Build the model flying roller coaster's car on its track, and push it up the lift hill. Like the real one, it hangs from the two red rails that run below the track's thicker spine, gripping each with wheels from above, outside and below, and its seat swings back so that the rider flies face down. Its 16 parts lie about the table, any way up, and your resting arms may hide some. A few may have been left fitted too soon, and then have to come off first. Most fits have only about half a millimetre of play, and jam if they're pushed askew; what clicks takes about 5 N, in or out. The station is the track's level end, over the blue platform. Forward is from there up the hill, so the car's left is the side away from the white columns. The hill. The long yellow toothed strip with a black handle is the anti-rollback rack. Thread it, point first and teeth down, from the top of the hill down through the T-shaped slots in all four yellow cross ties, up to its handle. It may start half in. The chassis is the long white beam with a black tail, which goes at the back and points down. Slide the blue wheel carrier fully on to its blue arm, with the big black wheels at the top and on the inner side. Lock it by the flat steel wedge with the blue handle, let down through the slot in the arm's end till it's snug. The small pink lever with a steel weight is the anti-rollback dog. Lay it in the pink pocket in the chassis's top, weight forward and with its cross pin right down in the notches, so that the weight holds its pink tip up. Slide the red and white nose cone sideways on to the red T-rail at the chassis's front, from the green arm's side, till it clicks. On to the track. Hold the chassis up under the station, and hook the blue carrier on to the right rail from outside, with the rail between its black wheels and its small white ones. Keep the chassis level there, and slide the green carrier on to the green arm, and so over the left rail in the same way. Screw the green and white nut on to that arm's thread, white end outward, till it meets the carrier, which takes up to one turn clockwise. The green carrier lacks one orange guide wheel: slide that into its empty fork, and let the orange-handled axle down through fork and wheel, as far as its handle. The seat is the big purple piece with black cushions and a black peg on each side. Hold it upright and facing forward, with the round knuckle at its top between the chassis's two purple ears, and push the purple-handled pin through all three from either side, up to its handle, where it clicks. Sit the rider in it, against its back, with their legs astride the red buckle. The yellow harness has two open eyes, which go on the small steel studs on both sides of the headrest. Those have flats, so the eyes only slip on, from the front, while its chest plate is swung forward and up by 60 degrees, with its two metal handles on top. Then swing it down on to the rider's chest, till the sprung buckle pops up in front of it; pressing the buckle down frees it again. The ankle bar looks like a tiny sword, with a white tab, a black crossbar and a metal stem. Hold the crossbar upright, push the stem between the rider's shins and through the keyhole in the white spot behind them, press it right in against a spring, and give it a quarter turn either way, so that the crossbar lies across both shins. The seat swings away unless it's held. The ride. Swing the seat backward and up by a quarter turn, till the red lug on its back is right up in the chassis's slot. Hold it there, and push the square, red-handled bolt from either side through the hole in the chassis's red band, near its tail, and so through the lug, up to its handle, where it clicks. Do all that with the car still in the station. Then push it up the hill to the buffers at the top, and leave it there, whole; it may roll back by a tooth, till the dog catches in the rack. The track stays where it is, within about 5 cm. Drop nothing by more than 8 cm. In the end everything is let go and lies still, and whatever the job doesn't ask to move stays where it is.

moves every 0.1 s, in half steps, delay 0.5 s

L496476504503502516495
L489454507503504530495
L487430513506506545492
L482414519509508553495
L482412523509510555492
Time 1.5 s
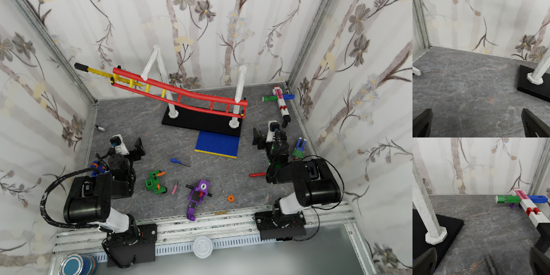C560 R562709379494517598600498507097 L406713368488520597598487515097

L482420523505512557494
L484422523505514557492
L486420523505516559495
L486420523505516559492
L488418523507518559494
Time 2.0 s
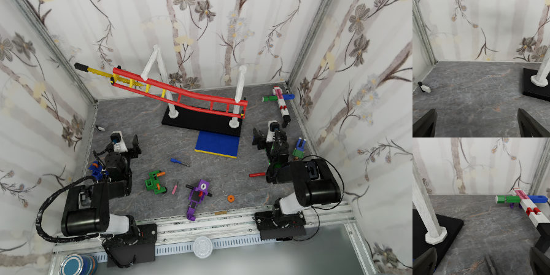C560 R562709379494517598600498507097 L404703369487514598599509512085

L488416523507520557491
L488416523509520557494
L490414521509522557491
L492414521509522557494
L490414521509522557491
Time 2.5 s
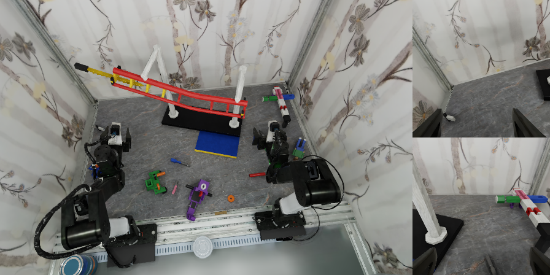C560 R562709379494517598600498507097 L399690373490507599592540506072

L490416523511522557494
L490422523509522555490
L490430525507524555493
L488436527505524555493
L486434527507524555500
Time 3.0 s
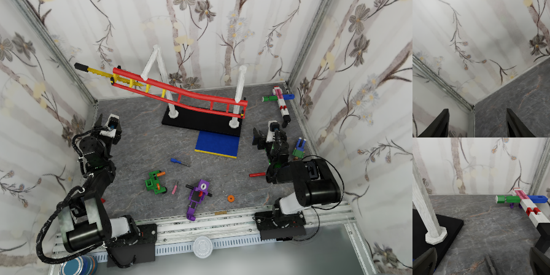C560 R562709379494517598600498507097 L396678377498502600576564500060

L486436525507522553500
L486438523507522553500
L486440523507522553500
L484440523507522553500
L482444523505522553500
